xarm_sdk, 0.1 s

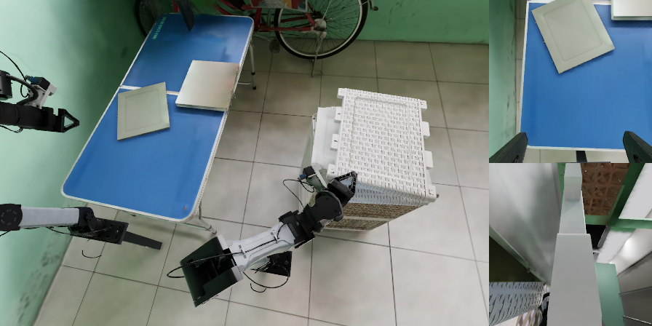R 246 -547 215, 82 -57 -7, 7 -2 100, 17. L 274 348 306, 48 -2 -88, 0 -100 2, 92. Camera -53 -341 864, 42 15 -90, 17 -98 -9
right.set_servo_cartesian([246.0, -546.5, 215.2, 93.8, 1.4, 55.5])
right.set_gripper_position(153)
left.set_servo_cartesian([273.9, 348.1, 306.2, 178.5, -28.8, 0.5])
left.set_gripper_position(850)

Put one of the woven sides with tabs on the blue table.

right.set_servo_cartesian([245.5, -542.6, 238.5, 89.2, 0.1, 56.0])
right.set_gripper_position(0)
left.set_servo_cartesian([274.1, 348.0, 306.4, 178.5, -28.8, 0.5])
